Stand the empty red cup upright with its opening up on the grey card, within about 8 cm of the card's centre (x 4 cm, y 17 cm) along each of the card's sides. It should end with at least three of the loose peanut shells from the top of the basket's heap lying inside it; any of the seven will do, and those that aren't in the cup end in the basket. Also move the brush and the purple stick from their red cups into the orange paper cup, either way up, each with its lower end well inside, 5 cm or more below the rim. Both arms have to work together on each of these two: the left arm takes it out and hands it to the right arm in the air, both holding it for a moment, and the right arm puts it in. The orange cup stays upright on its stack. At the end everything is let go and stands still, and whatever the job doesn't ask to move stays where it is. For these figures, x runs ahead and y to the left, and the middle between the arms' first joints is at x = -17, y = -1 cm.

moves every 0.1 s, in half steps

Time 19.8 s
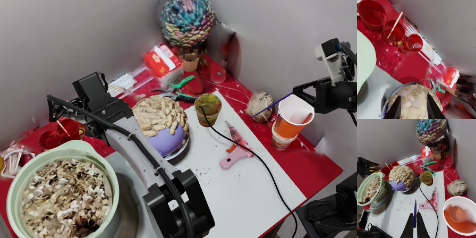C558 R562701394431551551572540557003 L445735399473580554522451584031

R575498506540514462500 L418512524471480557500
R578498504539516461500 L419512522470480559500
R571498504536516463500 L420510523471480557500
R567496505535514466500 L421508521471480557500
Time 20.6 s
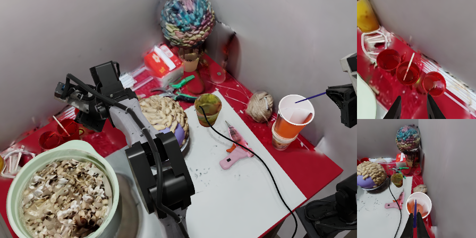C558 R578698392450548572583501556003 L428748408432568526526488596031

R506510507500504496500 L433500517473480554500
R504510506 L441496514475482548500
R502510505 L451492509477482543500
R501510503 L463484507483486532500
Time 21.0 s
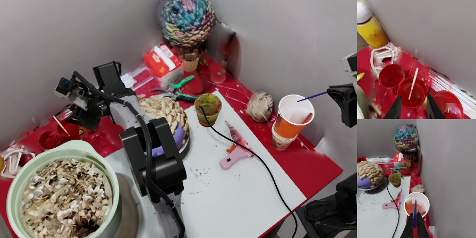C558 R579698393452548573583500555003 L421752410419556515521504598031

R499510502 L467480507487488529500
R499510502 L470480510490490526500
R499510502 L473484513490490526500
R499510502 L476490512489490524500
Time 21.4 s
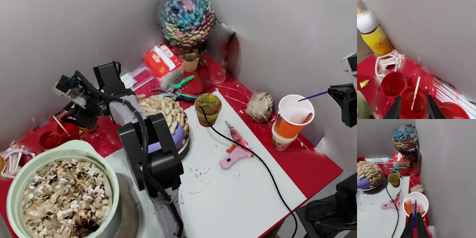C558 R579698393453548574584499555003 L418752411414549510517511598031

R499510502 L479490511490492520500
R497508501 L481488510490492520500
R498504499 L480486512492492521500
R498502499 L483484511493492517500
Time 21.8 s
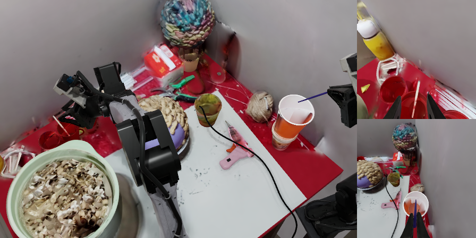C558 R579699393453549573584499555003 L416753411411544507515515598031

L488486508495492513500
L491482507498494510500
L493482508498494510500
L493484506499494508500
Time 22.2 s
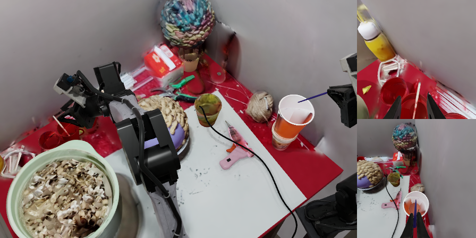C558 R579699393453549573584500554003 L415753412410543506514517598031

L493484508499496508500
L496490505498496506500
L497496501
hold
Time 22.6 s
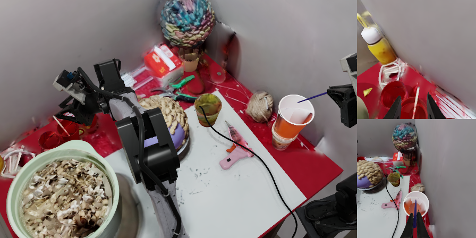C558 R579699393453549573584500554003 L414751413408540504512517598031

hold
hold
hold
hold
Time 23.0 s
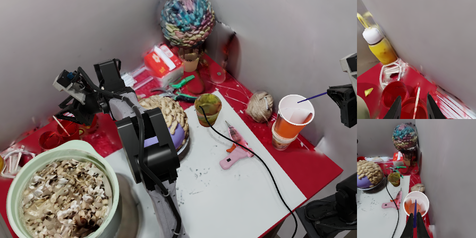C558 R579699393453549573584500554003 L414751412408540503511518598031

R496508505495500496500 L497508501500502500500
R494516510490500492500 L492514503497504501500
R487530523479502483500 L483528504494510500500
R481540533471504476500 L478546502488514498500
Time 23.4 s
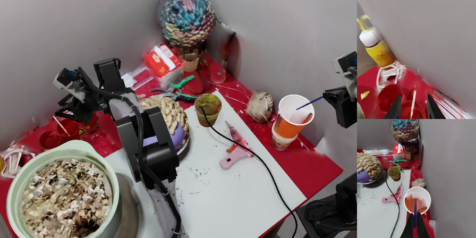C558 R577705394455559567583500556003 L413751415407537506513517598031

R476540540470504473500 L479558498483514493500
R477532543472506474500 L477570487479512492500
R478528541472506472500 L477566482484508492500
R477528543474506473500 L481556482487506490500
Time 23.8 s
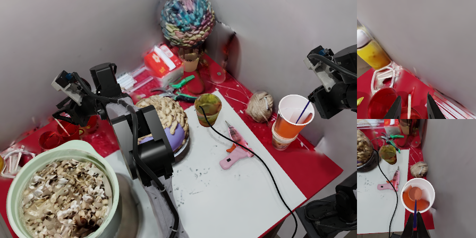C558 R573715400469580550583497556003 L410757416408538508518523596031

R478528541477506476500 L488544482491504490500
R483524534483504483500 L491534486495504492500
R487514527492504488500 L492528486497504492500
R492504521498502495500 L492526486496502494500
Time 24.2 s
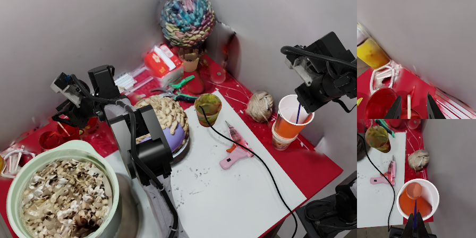C558 R570724404480590538583495555003 L409759416409540508519525595031

R493502517501502496500 L493526484496502494500
R493504517501502498500 L493526484498502495500
R494506515 L493522484
R494508515501502498500 L493524484498500495500
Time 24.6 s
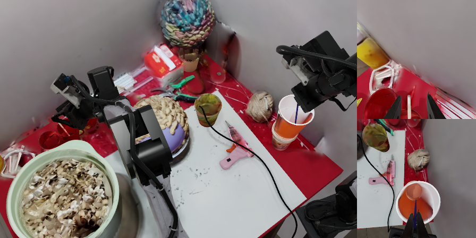C558 R569725405481591537583495555003 L409760415409541508520525595031

R498510512 L496520488
R498514512500502496500 L500512494
R498516512 L501510496
R496516511500502496500 L501506498
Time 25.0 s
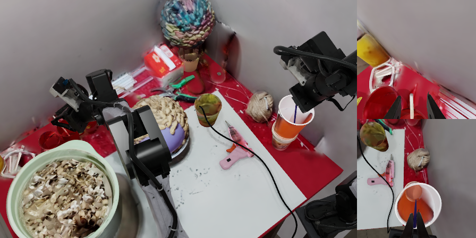C558 R568727406482592536583494555003 L409762414410542508520526594031

R499512508 L500500500501500498495
R499506508 L500500500500500500495
R499502508 L500500500502500501490
R499502508 L499500497500500500490
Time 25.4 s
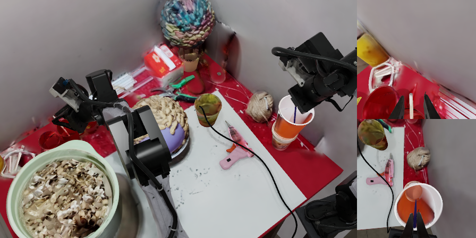C558 R568728406483592536583494555003 L409763414410542508521526594021

R499502508 L499498497500500500490
R499502508 L498496499502500501490
R500502506 L500496500502500501492
R500502504 L501496503502500501494
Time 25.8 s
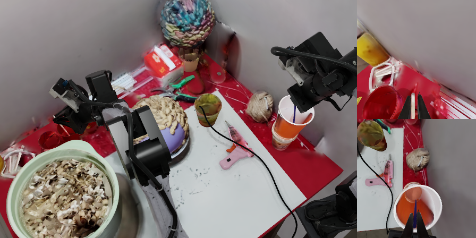C558 R568728407484592536583493555003 L409763413410543508521526594006

L501496503502500501495
L499496502
L499496502
hold
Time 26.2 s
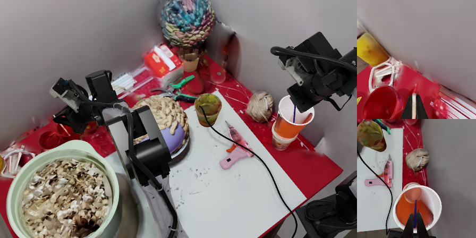C558 R568728407484592537584493555003 L409763414410542508521526594004

L502498501500500500505
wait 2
R500500500500500500515
R500500500500500500515
R500500500500500500510
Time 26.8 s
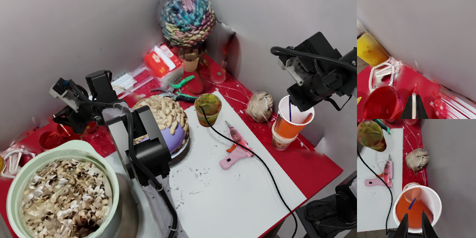C558 R568728407484592537584493555017 L409763414410542508521526594004

hold
hold
hold
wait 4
R501494498 L499492502
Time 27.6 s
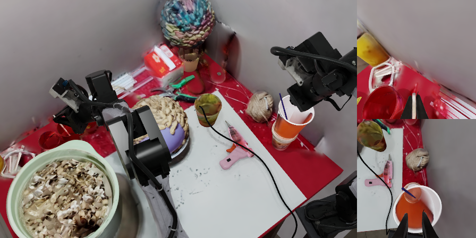C558 R568728407484592537584493555017 L409763413410543508521526594004

R501488498 L499486502502500501500
R501472496 L496468505505500504500
R501458496 L495452509508500507500
R496436500502500507500 L492430510513500510500
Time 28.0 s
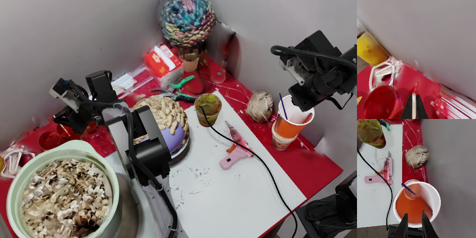C558 R569726406486593534583493555017 L409763413410543508521526594004

R490426498502500511500 L489408513516500513500
R482434497499502519524 L489386511519500516500
R474446496495502524524 L489374511521500517500
R462460494488502532512 L500368504526500516500
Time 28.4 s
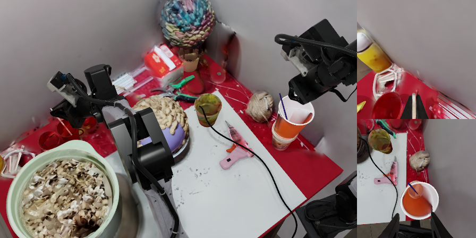C558 R567719406480592534584498555040 L408753414408539511520521596004

R455470493483504538500 L509366499528500515500
R450474491481504544500 L526376493533500509500
R445472493479506550500 L543394484539502500500
R443472491479504550500 L563420482542504491500
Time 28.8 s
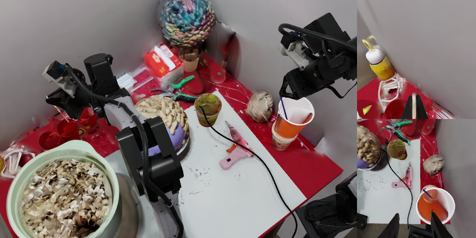C558 R560717406464589527584518551041 L411736412407534516519507598004

R444476489477504549500 L577438485548506482500
R460482487482502536500 L557458496537506487500
R463490484478502534500 L557458496541506484500
R458488486477502536500 L564462490542508480500
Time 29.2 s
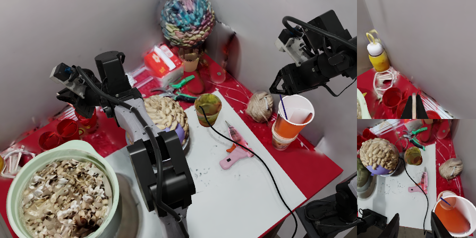C558 R554715405449583522580537547041 L421729409410537524521489597004

R468488488482502530500 L554468493534506483500
R467488485481502533500 L557454496541506484500
R462486487479502537500 L565456493541508482500
R472486485481502531500 L553468495534506485500
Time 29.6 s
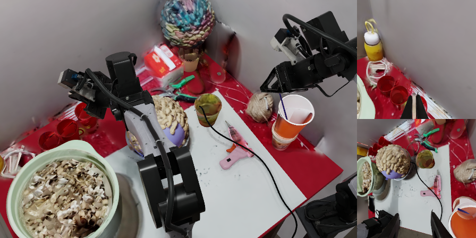C558 R548716406438576516574552542041 L429723408414540533522470593004

R470480482481502533500 L560462493539506483500
R466476483481502538500 L567466487540508479500
R477478482484502530500 L555476491532508484500
R476476478481502531500 L561470492537506482500
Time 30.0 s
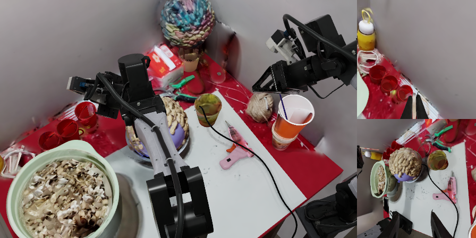C558 R543715405428568513567564537041 L438718406418539542521453586004

R469472481481502538500 L571476489538508480500
R477476482484502530500 L559484491530506484500
R476478478478500530500 L561480487535506481500
R471476480480500535500 L570486484536506480500
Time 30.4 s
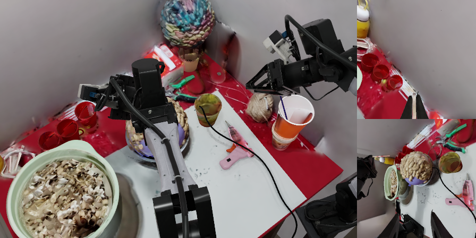C558 R538714406419557511557576531041 L448715404423538550519438576004

R478476479482500530500 L558494488528506483500
R479478472478498530500 L563488488533506481500
R471474476477500536500 L569490484537506478500
R477478476480498529500 L559492486530506484500
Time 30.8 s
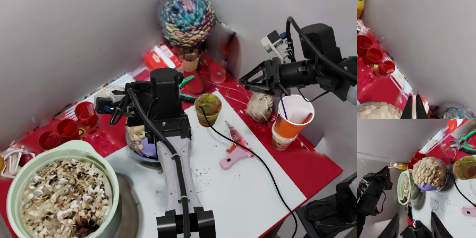C558 R533713407411543511545586525041 L459714401428536559515425564004

R476484469475496527500 L560484485535504481500
R470478473477496532500 L567486483538502480500
R476480473479496526500 L555488485532502484500
R477484472475498527500 L555482481535498481500
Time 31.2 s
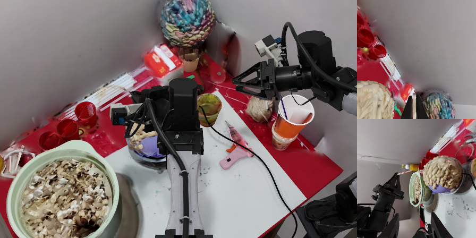C558 R528712406405530509532593518041 L469712400434532568510414551004

R473480475475498531500 L561482476538498480500
R482484476479498522500 L548486480530498484500
R483490476475496520500 L540484479530496484500
R479486481481498522500 L540486481529496486500
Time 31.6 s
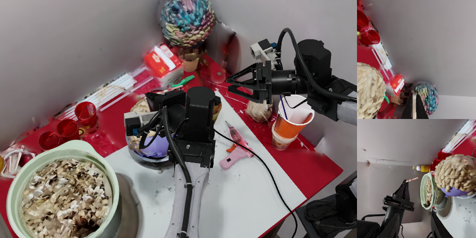C558 R524709405402516509517598513041 L479710397439527574504407537004

R479490483479498522500 L544488481529498486500
R485502488479498511500 L526490482521496489500
R488508493480500507500 L519492484519494490500
R489504496486500508500 L520492486518496492500
